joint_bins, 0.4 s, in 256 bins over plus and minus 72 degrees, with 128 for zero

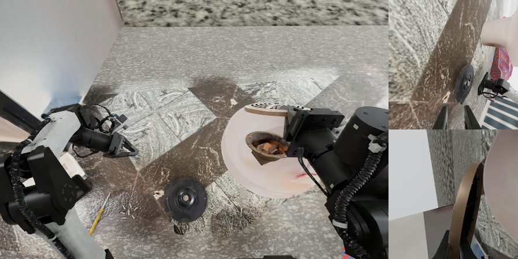R joints 0 58 74 -36 0 93, 328 -227 375, 93 1 -36, -36 4 -93, 9. L joints 15 123 96 -88 49 38, 353 196 109, -7 -81 -59, -15 -57 80, 20. Camera 96 -11 698, 51 -1 -86, -1 -100 0

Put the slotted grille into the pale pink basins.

123 120 99 147 126 128 0 120 111 90 141 136 133 96
